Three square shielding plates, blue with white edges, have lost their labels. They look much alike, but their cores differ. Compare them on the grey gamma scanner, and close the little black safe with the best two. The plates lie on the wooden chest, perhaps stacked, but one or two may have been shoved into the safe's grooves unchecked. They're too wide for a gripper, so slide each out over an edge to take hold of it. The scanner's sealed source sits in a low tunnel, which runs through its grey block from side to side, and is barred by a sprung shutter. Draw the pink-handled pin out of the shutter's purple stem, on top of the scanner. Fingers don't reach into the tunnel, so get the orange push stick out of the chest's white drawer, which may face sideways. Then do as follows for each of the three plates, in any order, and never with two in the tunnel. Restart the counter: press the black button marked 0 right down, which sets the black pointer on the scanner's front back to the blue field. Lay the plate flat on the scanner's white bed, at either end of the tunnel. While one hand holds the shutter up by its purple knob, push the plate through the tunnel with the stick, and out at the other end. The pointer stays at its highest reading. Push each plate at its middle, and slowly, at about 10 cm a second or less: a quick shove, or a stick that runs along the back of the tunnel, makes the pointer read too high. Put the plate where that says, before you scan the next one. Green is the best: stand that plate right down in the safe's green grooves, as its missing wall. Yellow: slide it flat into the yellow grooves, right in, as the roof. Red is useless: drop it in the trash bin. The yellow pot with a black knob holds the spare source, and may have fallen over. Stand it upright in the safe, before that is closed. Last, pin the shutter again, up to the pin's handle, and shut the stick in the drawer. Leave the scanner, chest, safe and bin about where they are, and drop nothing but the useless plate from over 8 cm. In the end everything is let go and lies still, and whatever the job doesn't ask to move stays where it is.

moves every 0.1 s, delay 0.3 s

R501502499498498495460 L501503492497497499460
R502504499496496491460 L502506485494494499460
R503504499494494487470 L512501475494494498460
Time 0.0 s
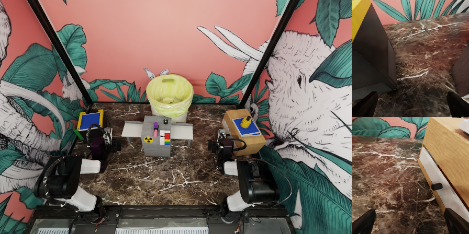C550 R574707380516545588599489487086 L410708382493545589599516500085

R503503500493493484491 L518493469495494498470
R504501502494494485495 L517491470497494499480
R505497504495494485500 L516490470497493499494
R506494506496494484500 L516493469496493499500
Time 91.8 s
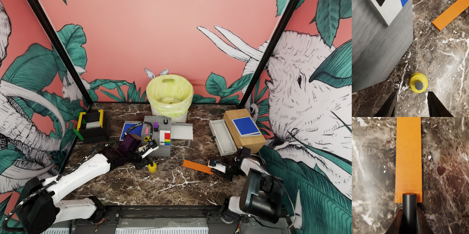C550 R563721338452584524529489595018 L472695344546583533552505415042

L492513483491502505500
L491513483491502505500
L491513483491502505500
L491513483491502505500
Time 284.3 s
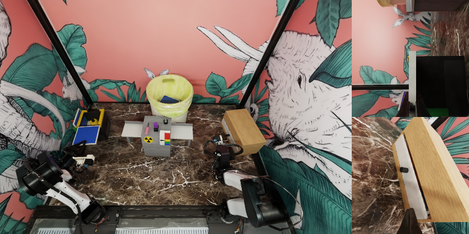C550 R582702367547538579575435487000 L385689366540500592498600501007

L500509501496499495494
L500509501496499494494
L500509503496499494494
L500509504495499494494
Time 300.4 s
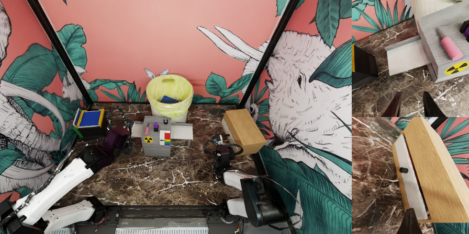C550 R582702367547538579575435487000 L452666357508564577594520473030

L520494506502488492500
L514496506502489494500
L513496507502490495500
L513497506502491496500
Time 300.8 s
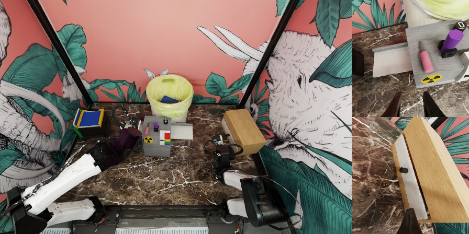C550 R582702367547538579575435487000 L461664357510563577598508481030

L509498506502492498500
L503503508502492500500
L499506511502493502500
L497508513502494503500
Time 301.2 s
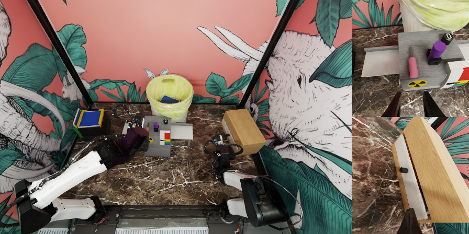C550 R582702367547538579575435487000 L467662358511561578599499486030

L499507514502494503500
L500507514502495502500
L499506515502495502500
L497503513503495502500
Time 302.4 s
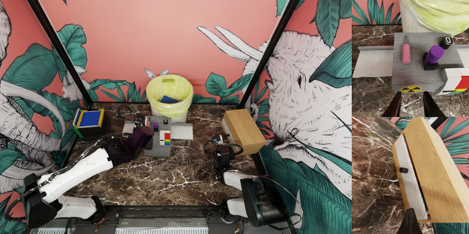C550 R582702367547538579575435487000 L469665361508561579600498492030

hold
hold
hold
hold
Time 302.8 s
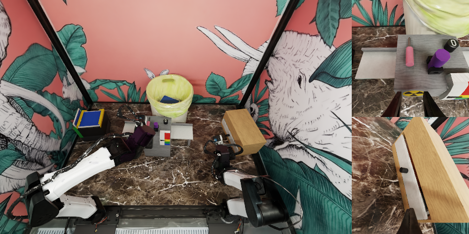C550 R582702367547538579575435487000 L468665362506561579600499494030

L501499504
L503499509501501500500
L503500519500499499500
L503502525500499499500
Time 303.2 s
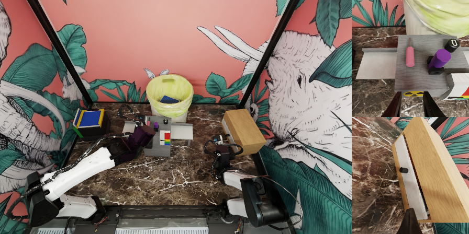C550 R582702367547538579575435487000 L468665362505561579600500493030

L504501521
L505502518
L507502515500502498500
L507502516
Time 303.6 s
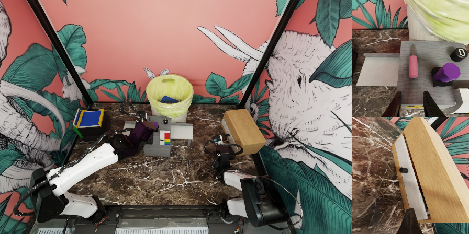C550 R582702367547538579575435487000 L467666370501560580600502498030

L507503513
L507504509
L506504507499502498500
L506505507499502498500
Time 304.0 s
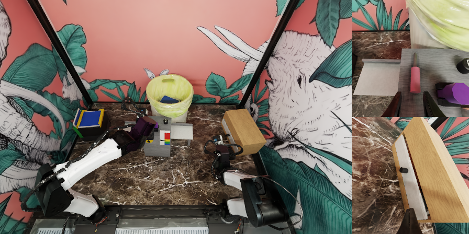C550 R582702367547538579575435487000 L467667375500560580600502498030

L506506507
L505506507
L505505505499502498500
L505504503499502498500
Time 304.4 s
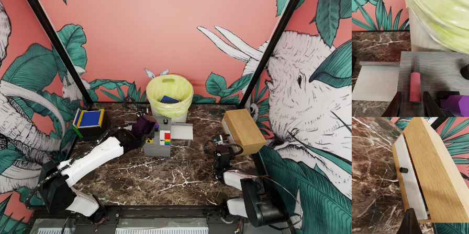C550 R582702367547538579575435487000 L467668378500560580600502499030

L506503501499502498500
L506502500499502498500
L506502500499502498500
L505501500499502498500
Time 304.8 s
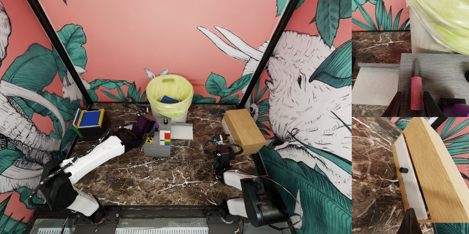C550 R582702367547538579575435487000 L467669379500560580600502499030

L505501499499502498500
L505500499
L503500500
L502500500
hold
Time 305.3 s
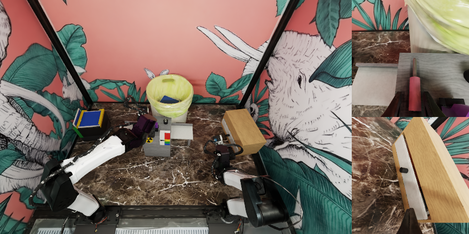C550 R582702367547538579575435487000 L468669379501561579600501498030

hold
hold
hold
L500501500500500500470
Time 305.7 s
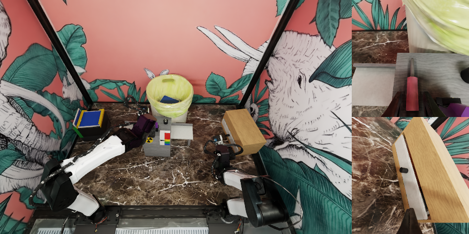C550 R582702367547538579575435487000 L469669379502561579600500497030

L500500500500500500470
L500501500500500500487
L500501500500500500488
L500501500500500500488
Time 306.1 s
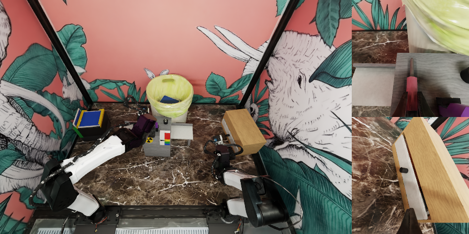C550 R582702367547538579575435487000 L469669379502561579600500497014

L500501499
L500501499
L498502498499499501490
L496504497
L496495493500498501490
L497486489502498500490
L497485480503497500490
L497485471504497500490
L496487464505497499490
L492495462505497500490
L490501462505496501490
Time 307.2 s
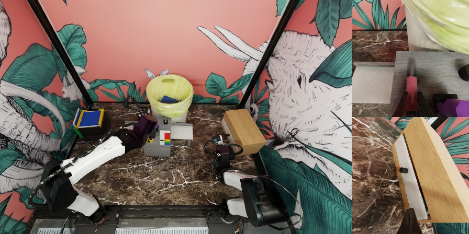C550 R582702367547538579575435487000 L470667376503560580600500497014

L491503463505496502490
L493501464505496501490
L493500465505497501490
L495500468505497501490
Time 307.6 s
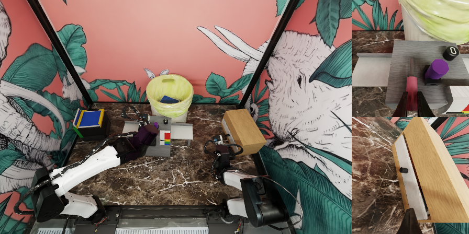C550 R582702367547538579575435487000 L472667362505555583600499495014

L497501471504497501490
L502503481503497501490
L503504488502496502490
L502505494502496503490
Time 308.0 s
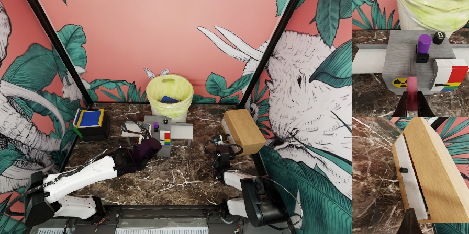C550 R582702367547538579575435487000 L475667353507553585600499493014

L503506498501496503490
L503501501502497502490
L502497503502497501490
L501495503502498501490
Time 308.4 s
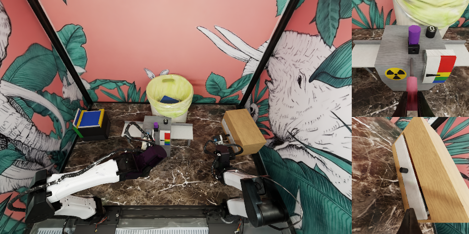C550 R582702367547538579575435487000 L478670351506552585600499493014

L500494505502498500490
L498494507502498500490
L498494508502498501490
L497494507502498501490
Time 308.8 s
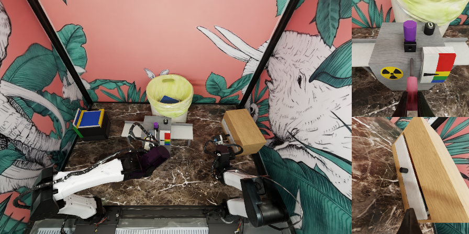C550 R582702367547538579575435487000 L480671351505553585600500494014

L498494505
L498495503
L497495502
L497496502
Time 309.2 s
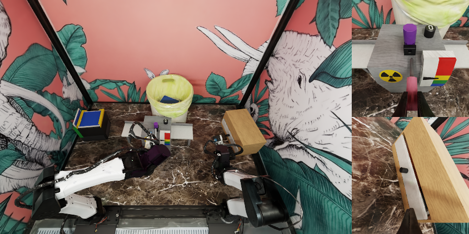C550 R582702367547538579575435487000 L480670353505552585600499495014

L497496502
L497496501
L497496501
L497498500
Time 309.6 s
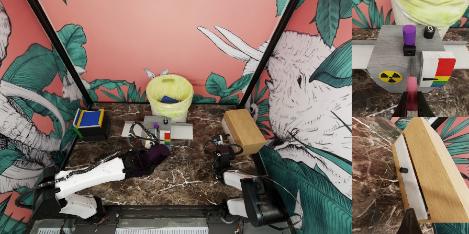C550 R582702367547538579575435487000 L480670353505552585600499495014

L497499500
L497500500
L498500499
hold
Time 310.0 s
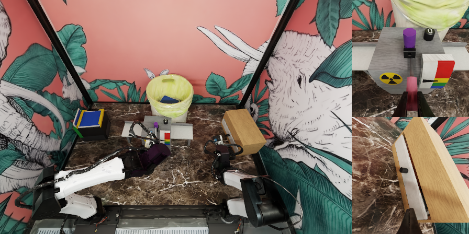C550 R582702367547538579575435487000 L480669354504551586600500495014

hold
hold
hold
hold
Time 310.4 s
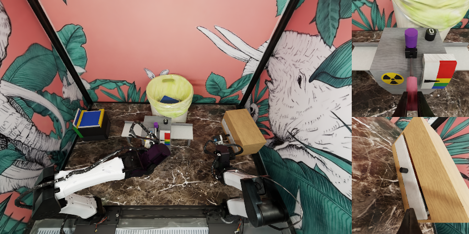C550 R582702367547538579575435487000 L479669353503551586600501496014

L501499501
L501499502
L501499504
L501500506
L501500508
L503500509
L505501507
